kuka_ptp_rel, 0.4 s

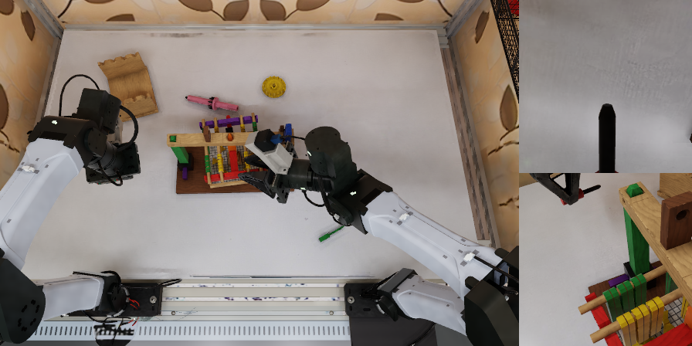R joints 38 78 41 10 -35 -7, 246 7 193, 23 90 -37, 94 -30 -15, 35. L joints -8 84 63 -63 -1 -20, 266 275 119, 11 1 -99, 21 -98 2, 12. Camera 7 -18 856, 33 0 -94, 0 -100 0

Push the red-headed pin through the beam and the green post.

R: GRIP(34.6)
L: PTP_REL {A1 -11.26, A2 -2.47, A3 0.90, A4 -2.69, A5 -1.70, A6 -6.37}
L: GRIP(0.0)
